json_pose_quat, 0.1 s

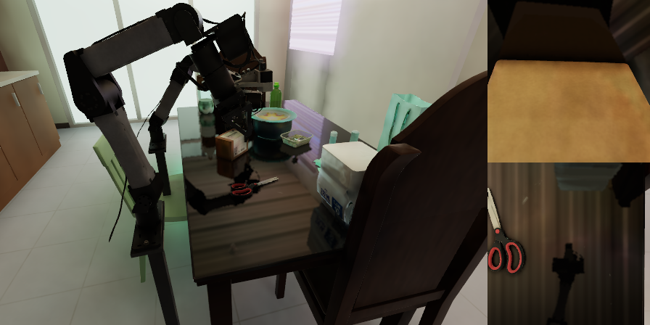R 268 -355 298, 45 -1 -89, -2 -100 0, 92. L 361 110 64, -16 -30 -94, 74 -67 8, 92. Camera 124 -916 501, 22 85 -47, 97 -26 0
{"right": {"position": [0.268, -0.355, 0.298], "rotation": [0.003, 0.973, -0.010, 0.231], "gripper": 0.092}, "left": {"position": [0.361, 0.110, 0.064], "rotation": [0.105, 0.903, 0.394, -0.136], "gripper": 0.092}}

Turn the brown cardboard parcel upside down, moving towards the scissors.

{"left": {"position": [0.352, 0.122, 0.054], "rotation": [0.063, 0.900, 0.406, -0.148]}}
